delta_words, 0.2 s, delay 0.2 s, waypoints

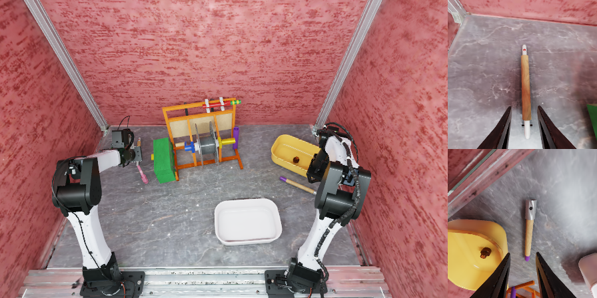R 368 793 498, 0 100 4, -47 4 -88, 38. L -418 840 651, -10 77 63, 99 -1 16, 39. Camera 883, 0 77 63, 100 0 0

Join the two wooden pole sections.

R down 7 near 13 tipnear 4 cw 1 close 1 L left 1 up 23 away 13 tipaway 4 ccw 2 tipleft 1 close 1
